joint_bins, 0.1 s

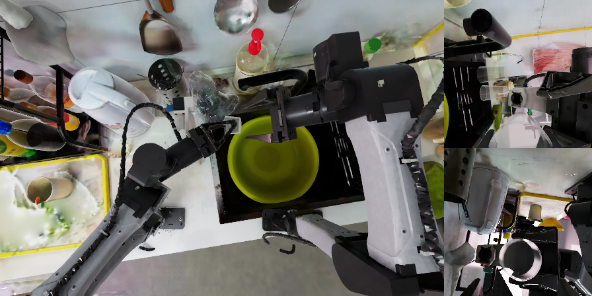R joints 8 90 93 -86 -56 88, 263 -53 457, -5 83 -56, -98 -15 -15, 62. L joints -31 58 30 24 26 -81, 258 -13 433, 54 -84 -7, -8 -13 99, 40. Camera 150 -4 873, 13 2 -99, 1 -100 -2

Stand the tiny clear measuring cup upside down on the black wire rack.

130 127 125 135 129 132 170 128 128 128 128 128 128 0
